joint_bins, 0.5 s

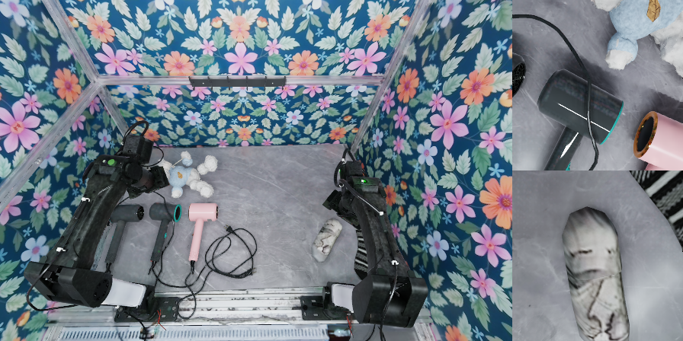R joints -6 74 73 -76 8 38, 249 -354 187, 19 -19 -96, -70 -71 0, 89. L joints -8 83 94 -74 -10 -29, 325 290 259, 43 13 -89, 39 -92 6, 76. Camera -109 -48 883, 62 -1 -78, -1 -100 1

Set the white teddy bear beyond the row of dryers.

128 128 128 128 128 128 239 142 120 137 115 140 164 201
